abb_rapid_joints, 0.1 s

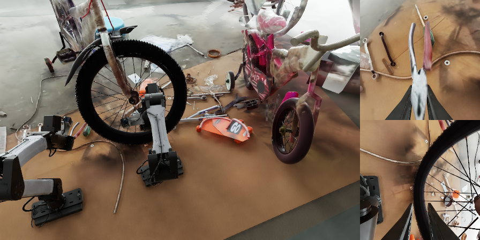R joints -12 38 53 -83 -23 -100, 132 -191 193, 41 31 -86, 91 -3 42, 31. L joints -20 60 31 -26 -3 11, 256 149 81, 55 -13 -82, -46 -87 -16, 27. Camera -598 -82 989, 64 -26 -73, -37 -93 0
T_ROB_R: MoveAbsJ [-12.0,38.2,52.6,-82.9,-22.8,-100.2], vmax, fine, tool0;
T_ROB_R: g_MoveTo 30.6;
T_ROB_L: MoveAbsJ [-19.8,60.2,30.7,-26.3,-3.5,11.4], vmax, fine, tool0;
T_ROB_L: g_MoveTo 26.5;

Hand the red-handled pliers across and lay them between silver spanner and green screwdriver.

T_ROB_R: MoveAbsJ [-11.3,38.0,52.3,-82.2,-22.4,-99.6], vmax, fine, tool0;
T_ROB_R: g_MoveTo 31.4;
T_ROB_L: MoveAbsJ [-17.9,79.1,34.1,1.7,-8.3,-3.8], vmax, fine, tool0;
T_ROB_L: g_MoveTo 0.0;
